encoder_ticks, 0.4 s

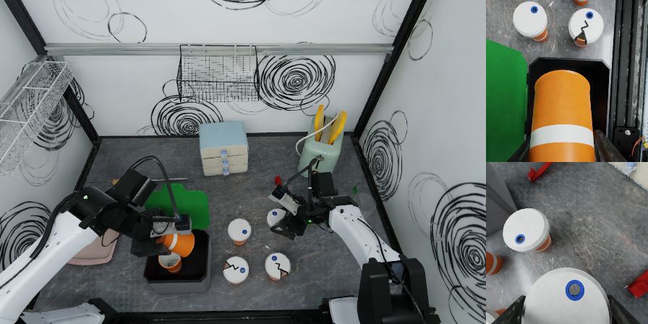R joints 5 77 48 -39 -37 -45, 275 -178 117, 26 62 -74, 86 -49 -12, 74. L joints -32 70 72 -76 18 52, 170 132 213, 6 -42 -90, -100 -5 -5, 53. Camera -132 -48 895, 63 -2 -77, -2 -100 1
2103,2921,2598,1607,1624,1537,74,1681,2839,2868,1184,2256,2634,53

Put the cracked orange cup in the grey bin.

2029,3012,2573,1598,1599,1243,60,1529,3004,3002,1045,2069,2475,30
